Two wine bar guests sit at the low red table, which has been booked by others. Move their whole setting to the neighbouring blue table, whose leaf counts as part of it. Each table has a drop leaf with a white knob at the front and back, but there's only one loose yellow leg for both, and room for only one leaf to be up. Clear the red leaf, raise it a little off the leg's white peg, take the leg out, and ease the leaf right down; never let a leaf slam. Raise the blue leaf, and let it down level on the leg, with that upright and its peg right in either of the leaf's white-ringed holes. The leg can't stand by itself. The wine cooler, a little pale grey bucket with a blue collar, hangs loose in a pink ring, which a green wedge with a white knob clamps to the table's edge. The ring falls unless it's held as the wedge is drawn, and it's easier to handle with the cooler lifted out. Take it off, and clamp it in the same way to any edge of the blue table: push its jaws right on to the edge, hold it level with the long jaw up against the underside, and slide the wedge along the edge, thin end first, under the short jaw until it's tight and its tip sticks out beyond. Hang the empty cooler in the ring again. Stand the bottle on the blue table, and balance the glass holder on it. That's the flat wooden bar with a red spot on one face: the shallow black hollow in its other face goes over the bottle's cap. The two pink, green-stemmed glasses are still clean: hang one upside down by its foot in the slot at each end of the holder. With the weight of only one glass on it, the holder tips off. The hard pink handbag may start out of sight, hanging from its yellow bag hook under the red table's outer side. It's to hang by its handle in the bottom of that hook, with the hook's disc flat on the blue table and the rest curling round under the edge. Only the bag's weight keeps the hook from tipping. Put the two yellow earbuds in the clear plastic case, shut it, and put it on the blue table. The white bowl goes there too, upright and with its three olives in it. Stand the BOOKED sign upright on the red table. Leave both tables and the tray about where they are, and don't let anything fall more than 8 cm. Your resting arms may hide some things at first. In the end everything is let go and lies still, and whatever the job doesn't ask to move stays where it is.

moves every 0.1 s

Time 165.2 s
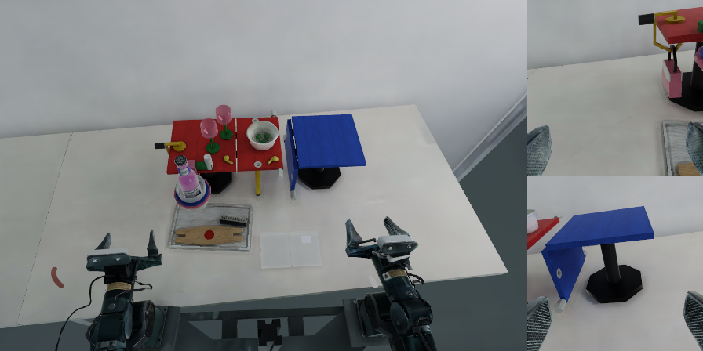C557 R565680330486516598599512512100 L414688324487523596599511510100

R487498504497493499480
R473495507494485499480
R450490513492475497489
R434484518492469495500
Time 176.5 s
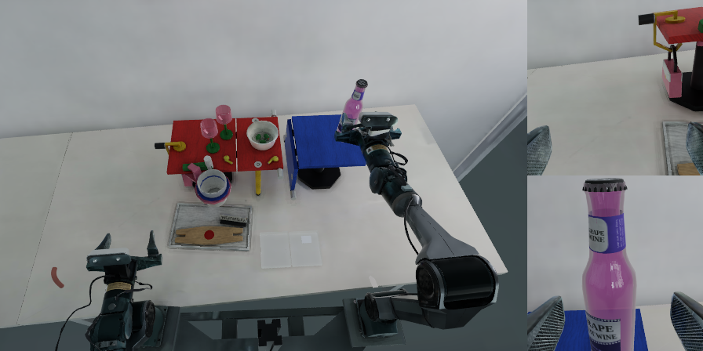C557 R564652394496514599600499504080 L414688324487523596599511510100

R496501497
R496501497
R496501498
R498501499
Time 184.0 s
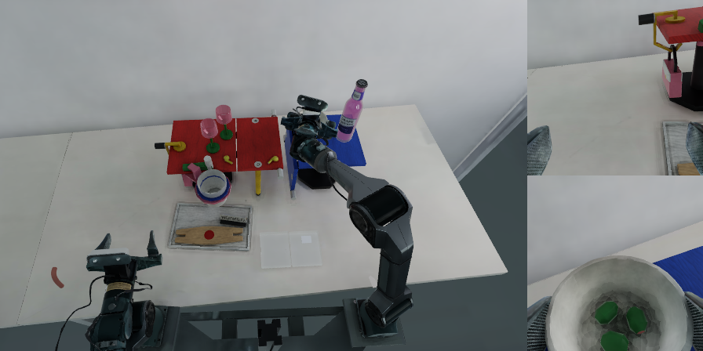C557 R538677414525549583595501470092 L414688324487523596599511510100

hold
R500500500500499500514
R500500500500500501509
R500500500500500501507
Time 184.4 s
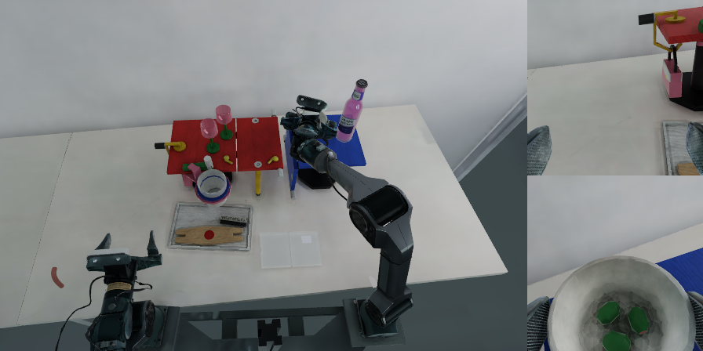C557 R537677414525549584596501471099 L414688324487523596599511510100

hold
R499494492
R496489484
R493483476
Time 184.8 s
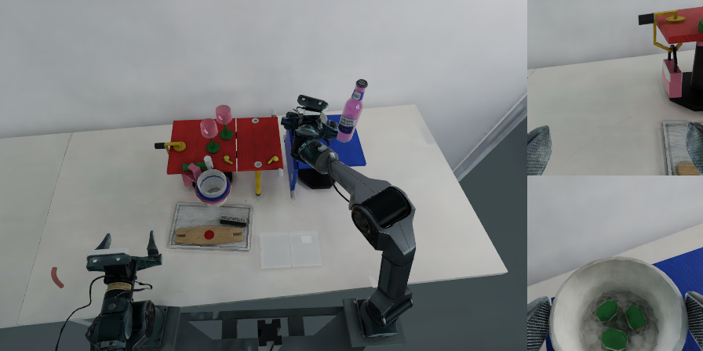C557 R537675412524549584596502471099 L414688324487523596599511510100

R490481471
R489486464496501500500
R488492460493501499500
R476502455490498500500
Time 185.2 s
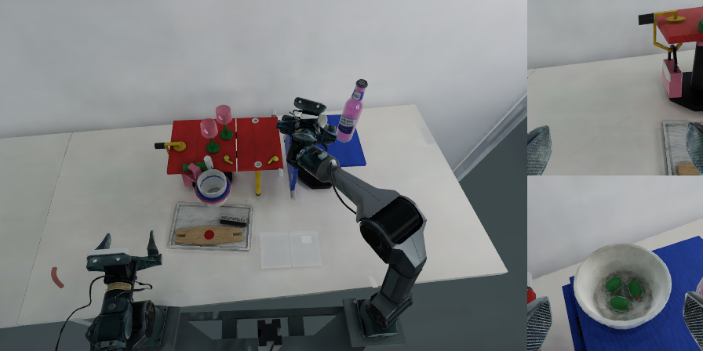C557 R532669401523551583596503472099 L414688324487523596599511510100

R464510453488494502500
R454514451486490503500
R449515450485488503500
R454515455486488502500
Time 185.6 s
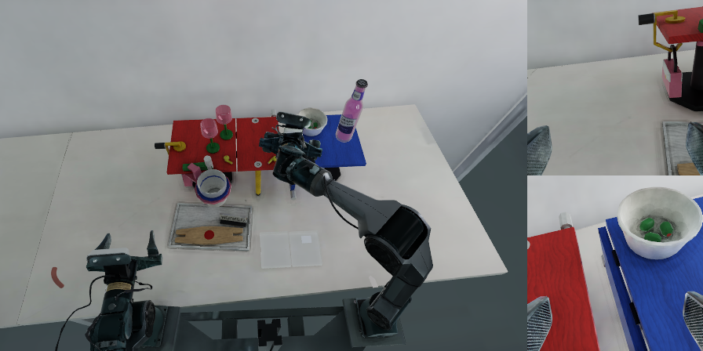C557 R518672386512562578598503482099 L414688324487523596599511510100

R460515460488488501500
R471512469490491500500
R480511475492493498500
R490507484494496498500
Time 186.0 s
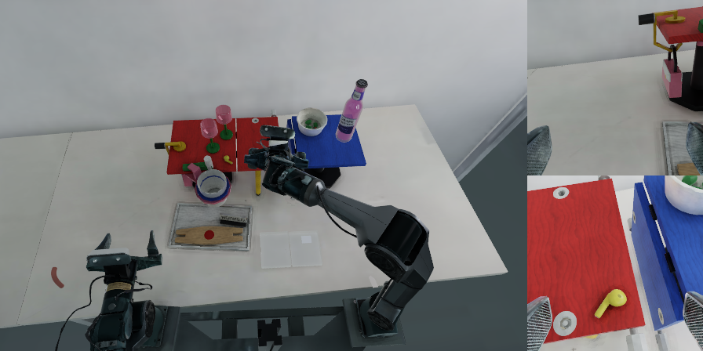C557 R508676377504569573600503492099 L414688324487523596599511510100

R496504491497498498500
R499502495
R500501496
R501501496
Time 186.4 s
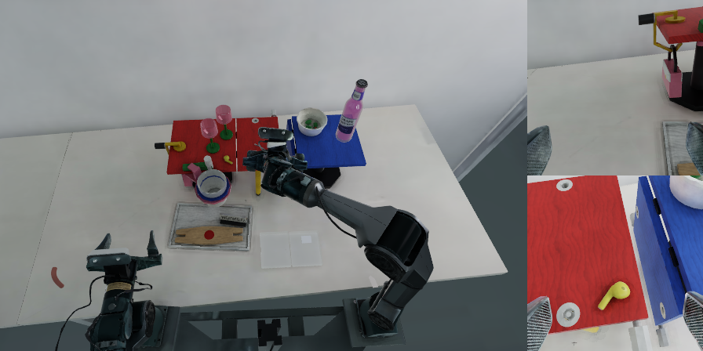C557 R507676376503569572600502493099 L414688324487523596599511510100

R501501496
R500501497
R500501498
hold
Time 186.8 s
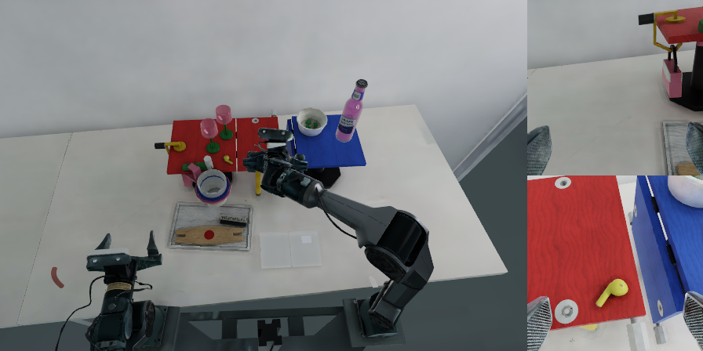C557 R508676375504570571600501493099 L414688324487523596599511510100

hold
hold
hold
R501506506499506500460
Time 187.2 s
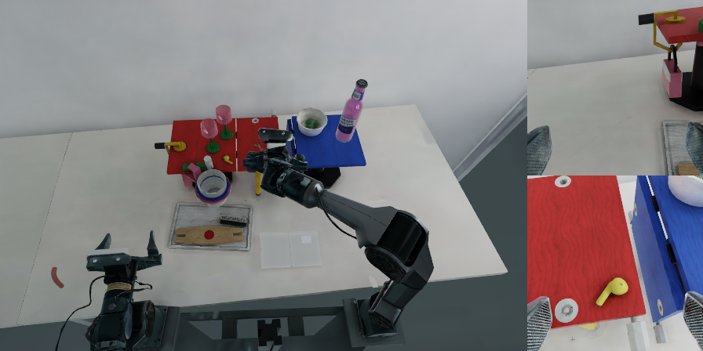C557 R508676375505570571600501493093 L414688324487523596599511510100

R501513512499511500460
R501517517499510500460
R502519519500507501467
R503515519501504500480
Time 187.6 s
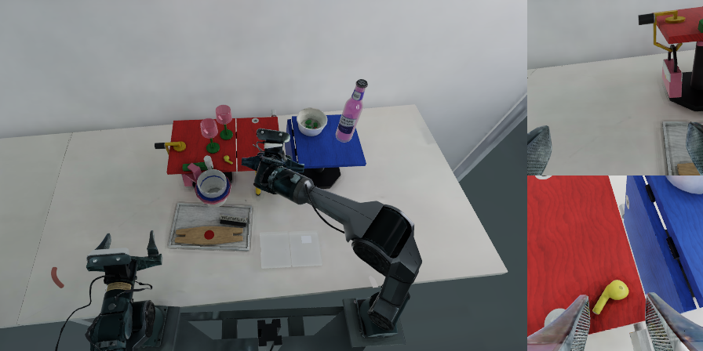C557 R508682378511572569599499485039 L414688324487523596599511510100

R504511519502503501492
R501506515
R499503510
R499502508
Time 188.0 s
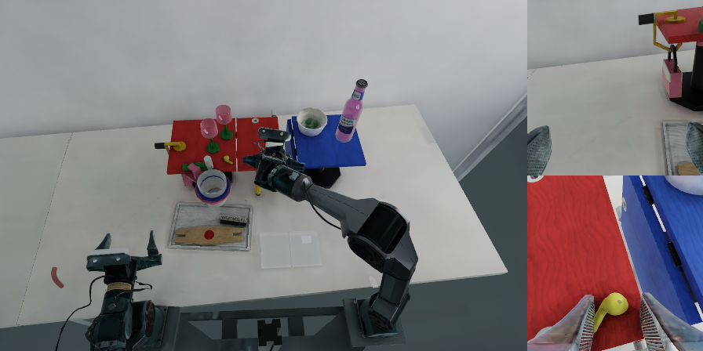C557 R509684380512571569599499483035 L414688324487523596599511510100

R499501507
R499501506
R499501506
R499500505
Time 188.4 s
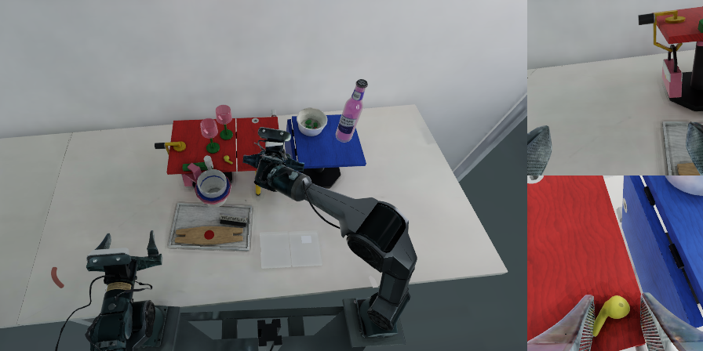C557 R509684381512571569599500483035 L414688324487523596599511510100

R500499504
R500499502
hold
hold
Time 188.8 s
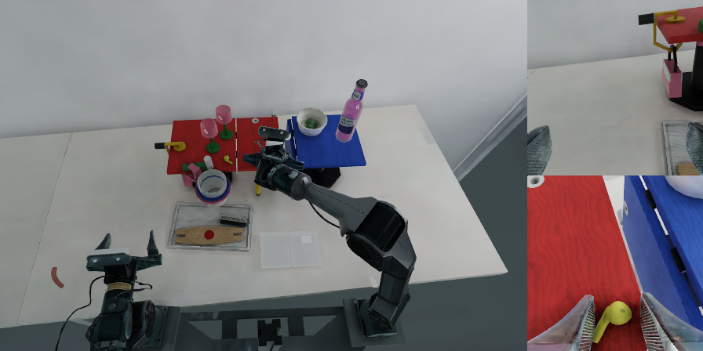C557 R509684382512571570598500483035 L414688324487523596599511510100

R500500500500500500465
R500500500500500500465
R500500500500500500479
R500503498498500499485
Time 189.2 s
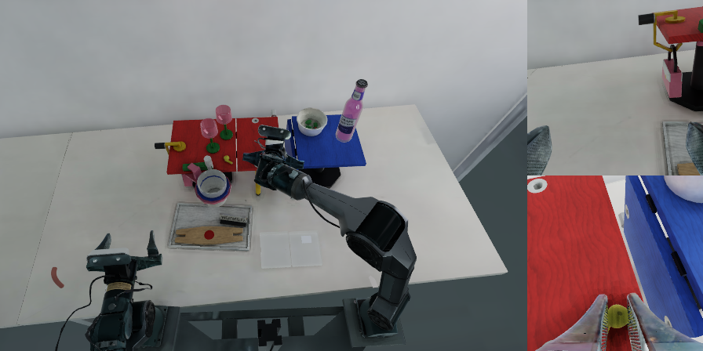C557 R508683383512570570598501483016 L414688324487523596599511510100

R500503498499500499485
R500502498499500499485
R500502498
R500502498
R500502499
R499502499
R500502499
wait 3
R500490499
R500478498500499500490
R492474485502487500490
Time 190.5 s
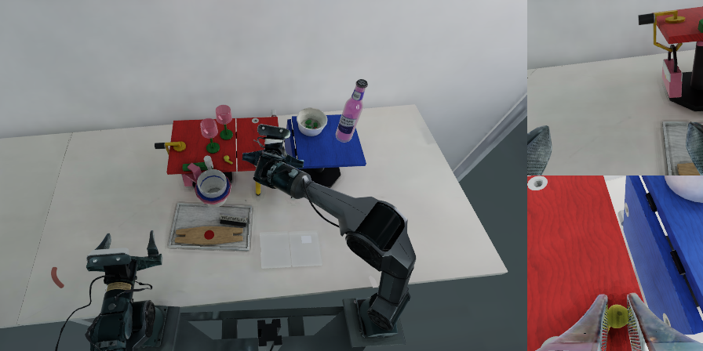C557 R508682382512571569599499484016 L414688324487523596599511510100

R484472473506475500490
R476482462508464500490
R470493458508459500490
R472511459507457499490
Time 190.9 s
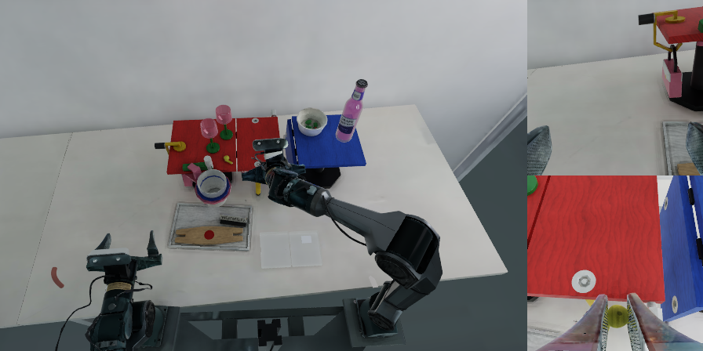C557 R504680371491570571599498514016 L414688324487523596599511510100

R476523459506457498490
R485535460506457497490
R492541461506457496490
R500545460504457497490
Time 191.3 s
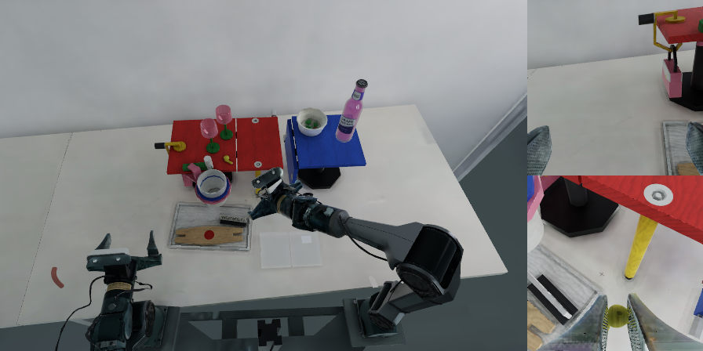C557 R500696355460570559578492561016 L414688324487523596599511510100

R504546457503457498490
R506546453500459501490
R507547449497460503490
R507543452495465504490
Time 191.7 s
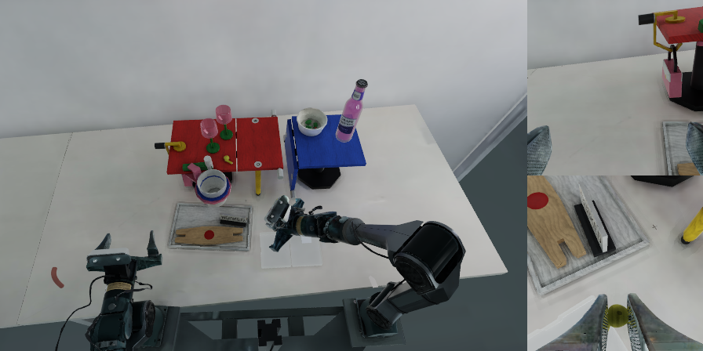C557 R504714341440572535545494589016 L414688324487523596599511510100

R507539457494470504490
R503530472496481504490
R500525483499488504490
R498519493500495503490
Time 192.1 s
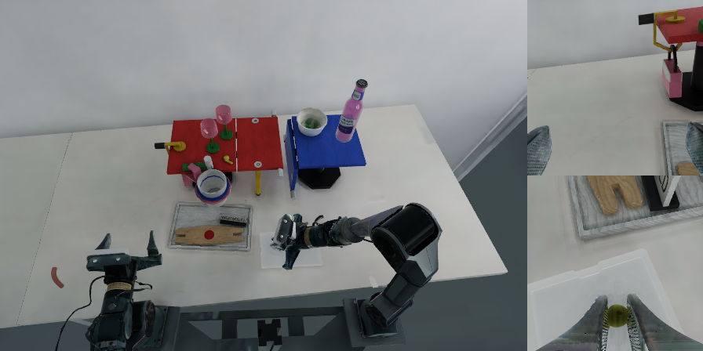C557 R506726331434573517525500597016 L414688324487523596599511510100

R498514499501498503490
R498506501501500503490
R498500500501500503490
hold
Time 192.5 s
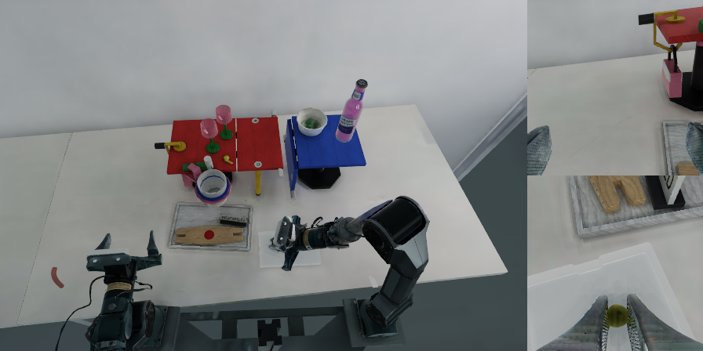C557 R505728332432571518524499597016 L414688324487523596599511510100

R502501498
R502501498
R502501498
R502501498
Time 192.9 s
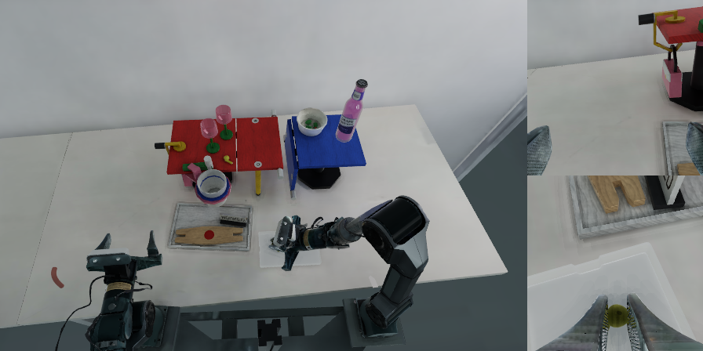C557 R505728332431571518524499597016 L414688324487523596599511510100

R502501498
R501501498
hold
hold
R500501499500500500520
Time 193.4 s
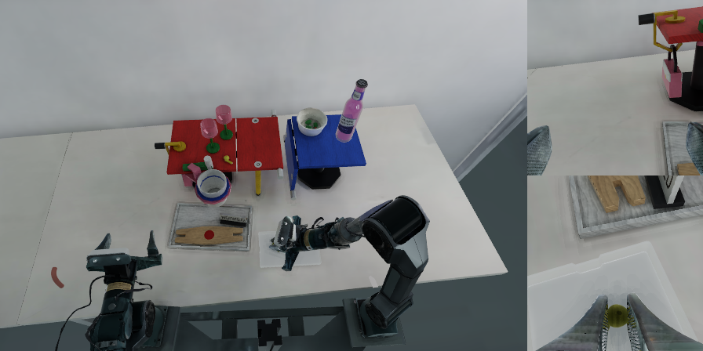C557 R506728332431570518524499597017 L414688324487523596599511510100

R500500500500500500520
R499500500500500500515
R498497503
R505489501
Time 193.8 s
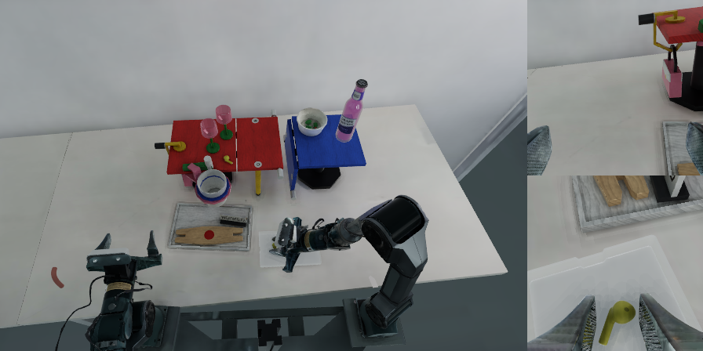C557 R506729331432571517524500597033 L414688324487523596599511510100

R512480499
R518472498
R521469497501500500500
R506466511507504500500
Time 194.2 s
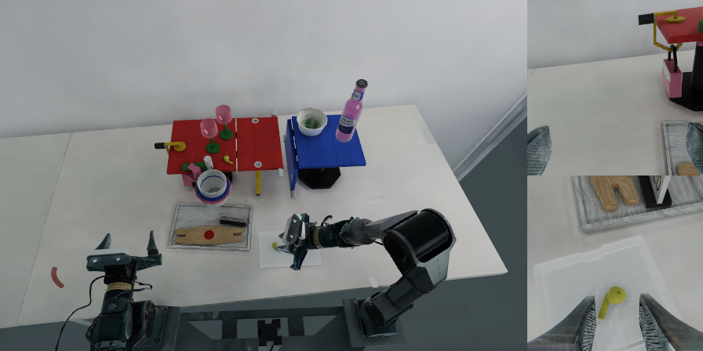C557 R512721331432571518525499597033 L414688324487523596599511510100

R492464524513507499500
R479455540518513500500
R471444551520517502500
R467435556517520502500
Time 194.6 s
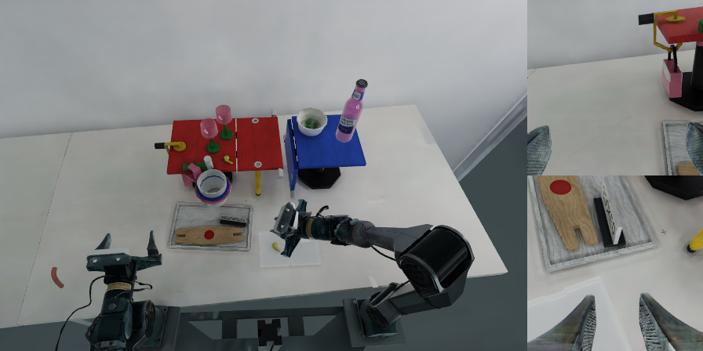C557 R506709342437567539536481591033 L414688324487523596599511510100

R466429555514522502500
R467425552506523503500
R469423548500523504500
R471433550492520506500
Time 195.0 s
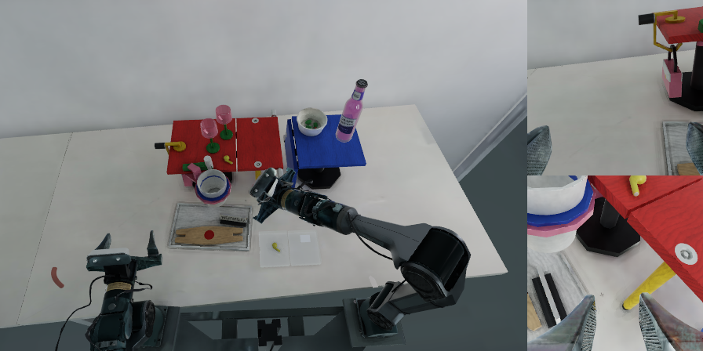C557 R494686360448562559559475577033 L414688324487523596599511510100

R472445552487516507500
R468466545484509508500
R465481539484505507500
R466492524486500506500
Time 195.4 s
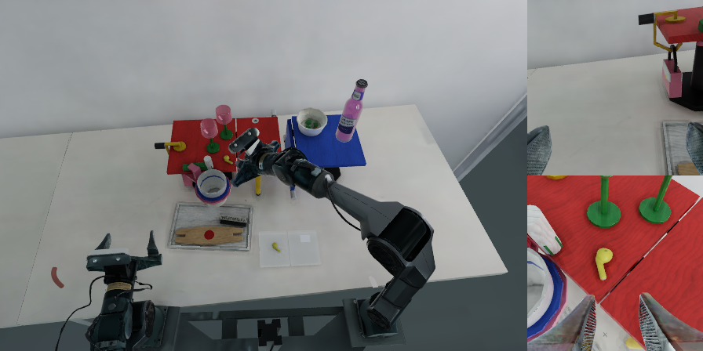C557 R483677374451569553568492573033 L414688324487523596599511510100

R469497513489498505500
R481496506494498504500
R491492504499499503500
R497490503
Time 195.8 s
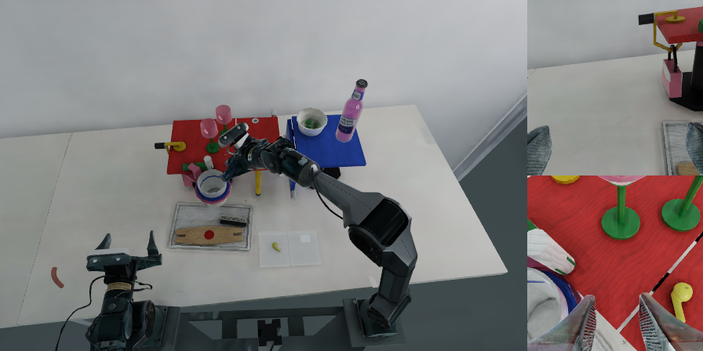C557 R477679375449573546567500574033 L414688324487523596599511510100

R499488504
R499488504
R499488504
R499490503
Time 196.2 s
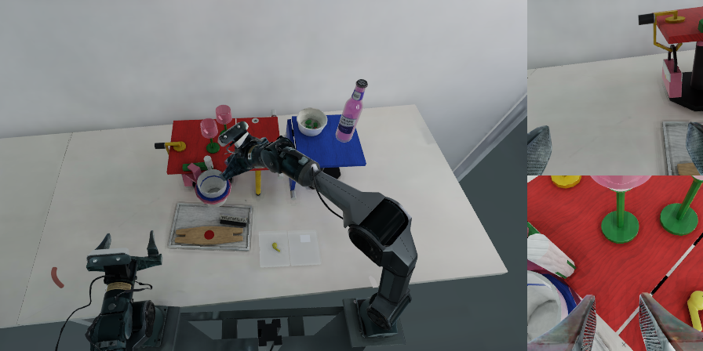C557 R477678376449572547567500574033 L414688324487523596599511510100

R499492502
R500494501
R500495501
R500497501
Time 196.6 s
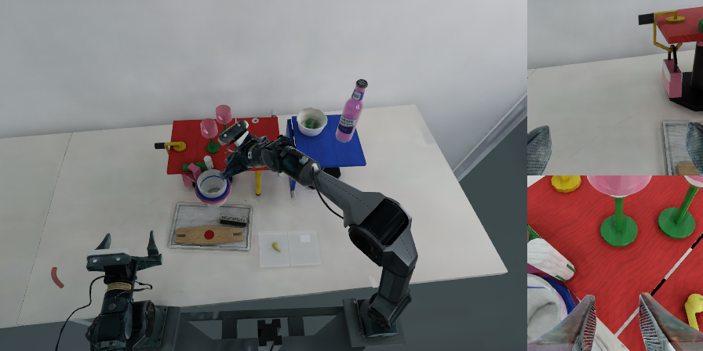C557 R477677376448571547567500574033 L414688324487523596599511510100

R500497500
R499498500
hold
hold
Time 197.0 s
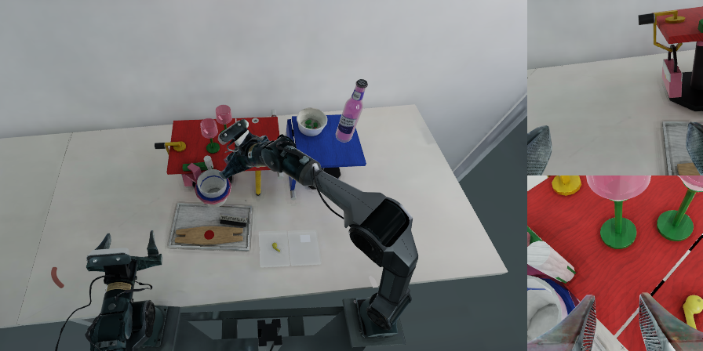C557 R477676377448571548567500574033 L414688324487523596599511510100

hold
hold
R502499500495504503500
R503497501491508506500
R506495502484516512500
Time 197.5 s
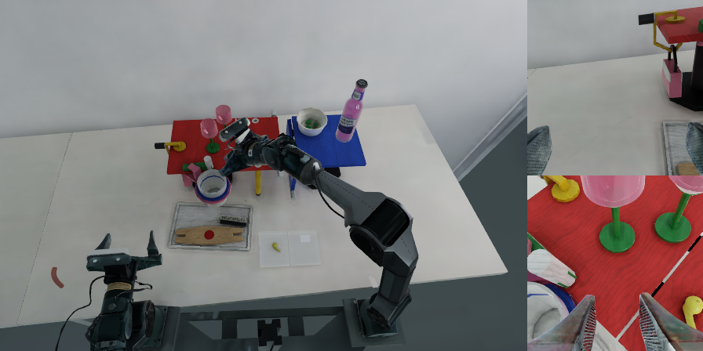C557 R477675377447570547570505571033 L414688324487523596599511510100

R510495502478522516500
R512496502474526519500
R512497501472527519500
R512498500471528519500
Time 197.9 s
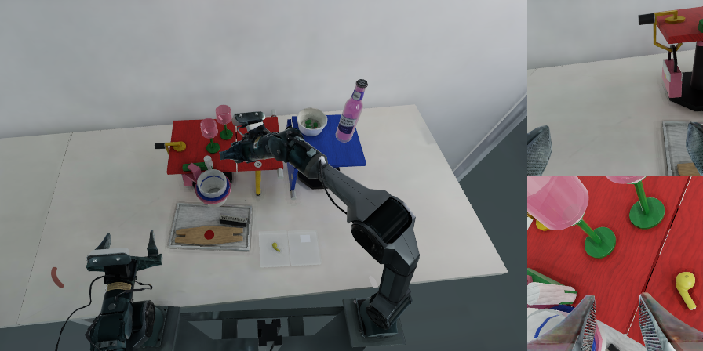C557 R480673379446572544583536543033 L414688324487523596599511510100

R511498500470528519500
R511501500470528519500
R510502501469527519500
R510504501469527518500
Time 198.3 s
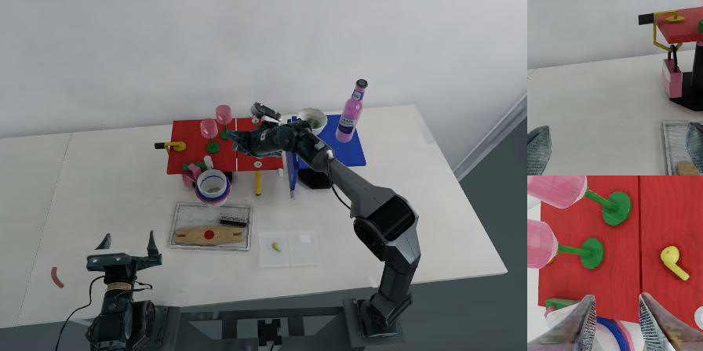C557 R483670380444573540579561501033 L414688324487523596599511510100

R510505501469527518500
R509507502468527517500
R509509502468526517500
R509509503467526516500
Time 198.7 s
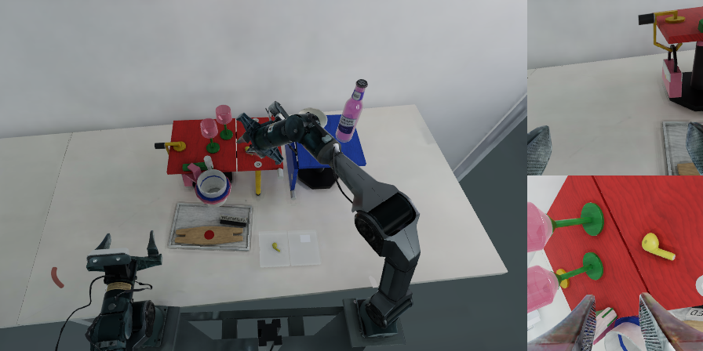C557 R486670381441573534560568459033 L414688324487523596599511510100

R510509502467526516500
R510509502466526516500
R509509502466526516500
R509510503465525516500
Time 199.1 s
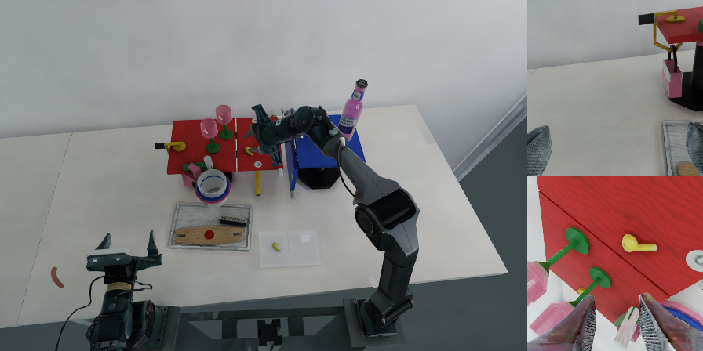C557 R489670384437572529530556423033 L414688324487523596599511510100

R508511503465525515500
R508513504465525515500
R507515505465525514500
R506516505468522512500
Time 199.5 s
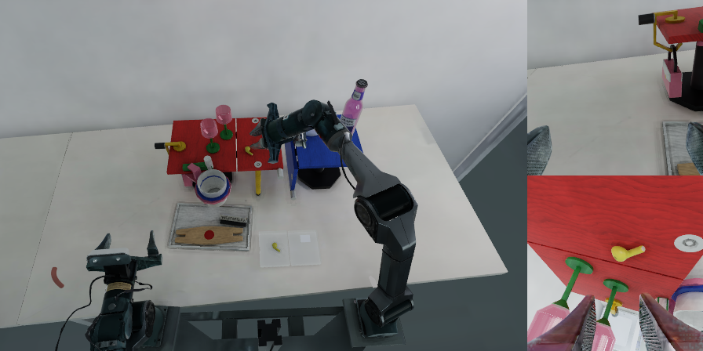C557 R492672386433571523497528404033 L414688324487523596599511510100

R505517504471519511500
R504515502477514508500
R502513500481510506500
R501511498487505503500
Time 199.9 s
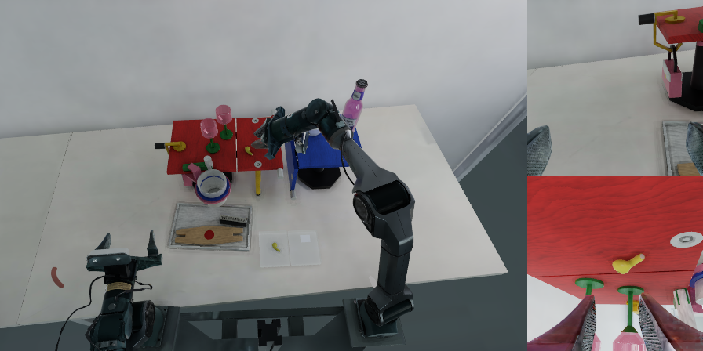C557 R493674389431570520479507402033 L414688324487523596599511510100

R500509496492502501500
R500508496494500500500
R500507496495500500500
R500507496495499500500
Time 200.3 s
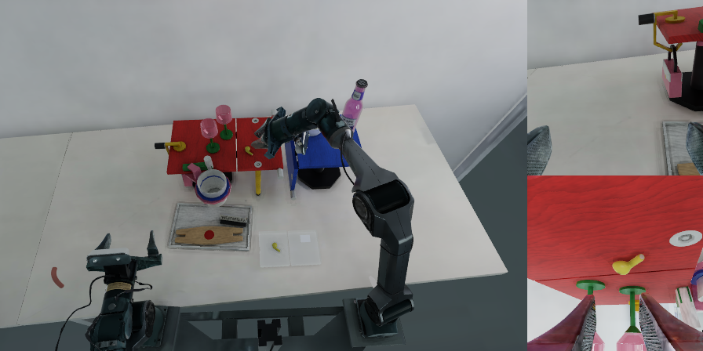C557 R493675389431570519478505403033 L414688324487523596599511510100

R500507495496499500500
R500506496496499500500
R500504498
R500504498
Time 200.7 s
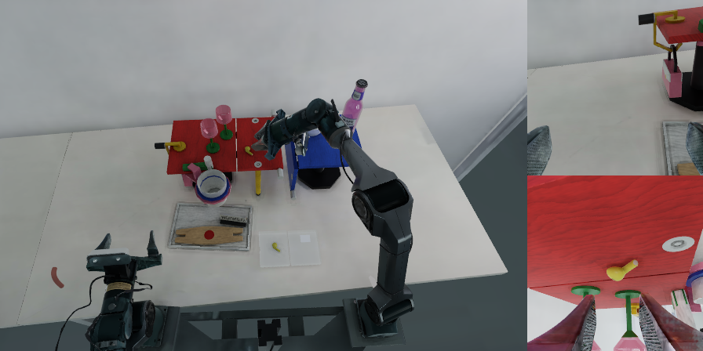C557 R493676388431570516479501402033 L414688324487523596599511510100

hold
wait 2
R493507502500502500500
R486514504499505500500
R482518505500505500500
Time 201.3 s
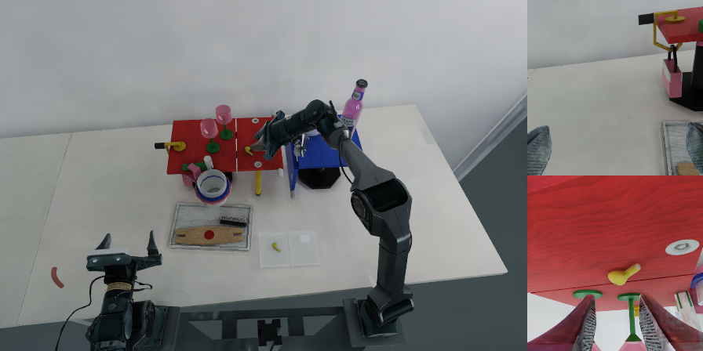C557 R492678388431570517476500403033 L414688324487523596599511510100

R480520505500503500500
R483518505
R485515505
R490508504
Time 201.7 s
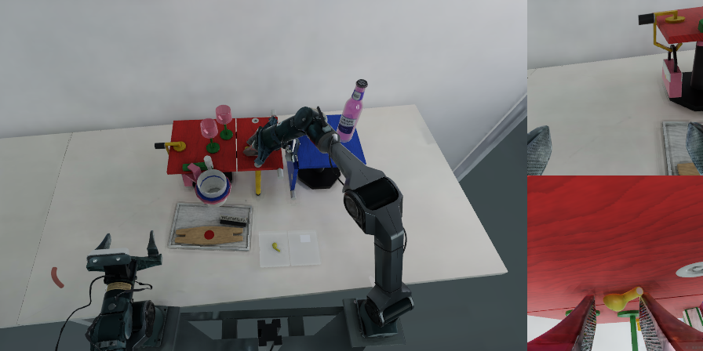C557 R487684389431571517475499403033 L414688324487523596599511510100

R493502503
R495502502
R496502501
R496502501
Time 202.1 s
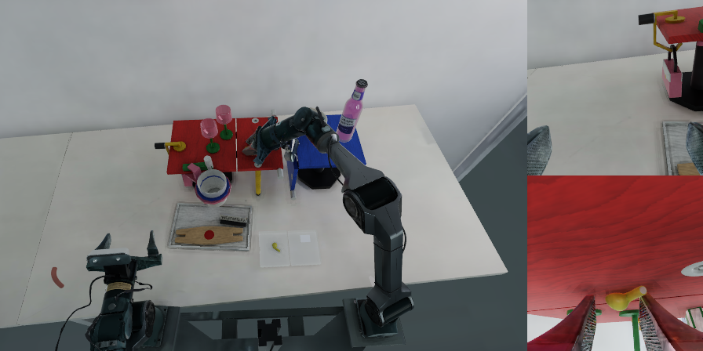C557 R487684389431570518474500403033 L414688324487523596599511510100

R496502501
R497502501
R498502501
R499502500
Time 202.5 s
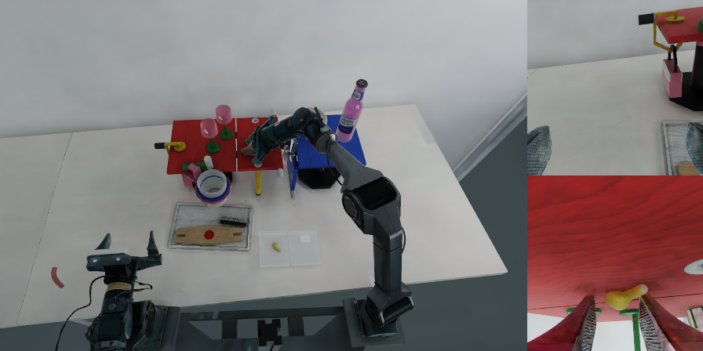C557 R486684390431570519474500403033 L414688324487523596599511510100

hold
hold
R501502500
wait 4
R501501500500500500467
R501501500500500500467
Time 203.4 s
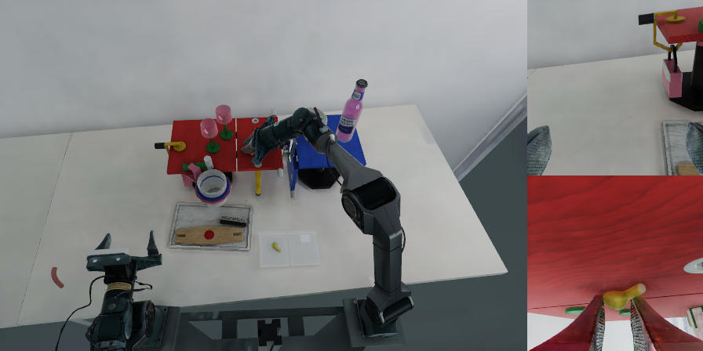C557 R485684390431570519474500403020 L414688324487523596599511510100

R501501500500500500480
R501501500499500499482
R501501499500500499482
R501501499500500500482
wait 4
R500490498
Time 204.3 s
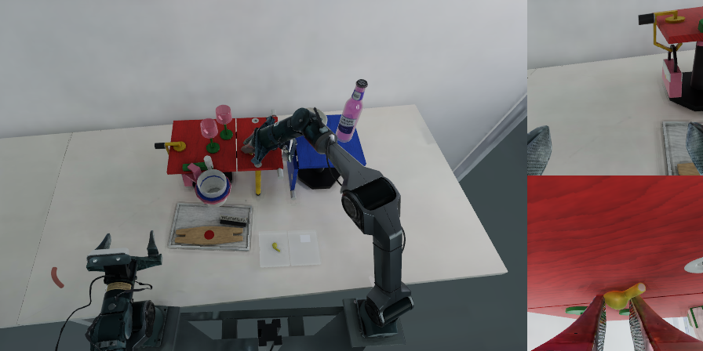C557 R485683390431570519474501404019 L414688324487523596599511510100

R500478498
R503474476502492498490
R505471455506485497490
R507480434509478498490
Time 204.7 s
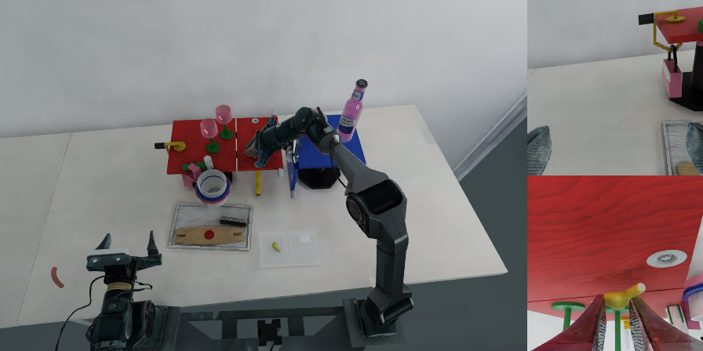C557 R488681382433573515482503402019 L414688324487523596599511510100

R508491424510474498490
R508508421509472498490
R508519424509472498490
R508528429509473499490
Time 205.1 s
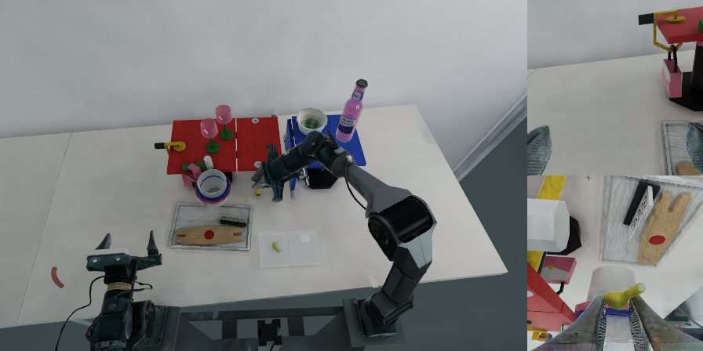C557 R494687355435576498513509401019 L414688324487523596599511510100

R508533434508474500490
R508538441505478502490
R508543447501481504490
R508547454496486505490
